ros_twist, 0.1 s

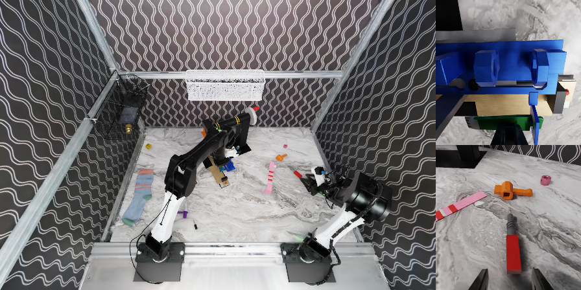R 345 -399 39, 79 48 -38, 52 -86 0, 40. L 396 56 89, 5 -3 -100, -91 -41 -3, 9. Camera -125 62 900, 63 0 -78, 0 -100 0

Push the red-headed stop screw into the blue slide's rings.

right_twist: {linear: {x: 0.000, y: 0.000, z: 0.000}, angular: {x: 0.00, y: 0.00, z: 0.00}}
right_gripper: {position: 0.040}
left_twist: {linear: {x: -0.001, y: 0.004, z: 0.002}, angular: {x: -0.02, y: -0.03, z: -0.01}}
left_gripper: {position: 0.000}
